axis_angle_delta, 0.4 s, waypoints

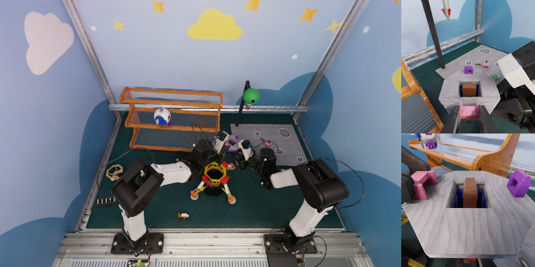R 380 -111 111, 69 66 -28, 69 -72 -1, 13. L 368 -59 185, 66 -70 -25, -73 -69 1, 24. Camera -138 74 882, 64 -2 -77, 0 -100 2

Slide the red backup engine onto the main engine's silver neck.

right position: 0.5 0.4 1.2; rotation: 0.14 -0.96 0.24 1.3; gripper: 0.0
left position: -1.0 -1.0 0.0; rotation: -0.20 0.33 -0.92 2.9; gripper: 1.0
